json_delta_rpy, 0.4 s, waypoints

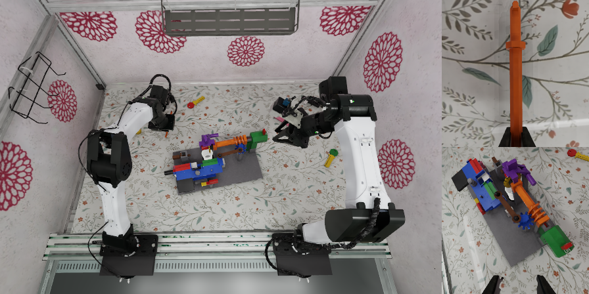R 294 -201 298, 18 66 -73, 93 -35 -9, 28. L 475 212 42, 23 -2 -97, -8 -100 0, 8. Camera -42 -35 905, 44 1 -90, -1 -100 -2

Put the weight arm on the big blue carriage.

{"right": {"position": {"x": 4.8, "y": 26.9, "z": 7.8}, "rotation": {"roll": 5.2, "pitch": -6.2, "yaw": 11.1}, "grip": 0.31}, "left": {"position": {"x": -16.2, "y": -12.0, "z": 80.8}, "rotation": {"roll": -2.5, "pitch": -2.3, "yaw": -6.8}, "grip": 0.00}}
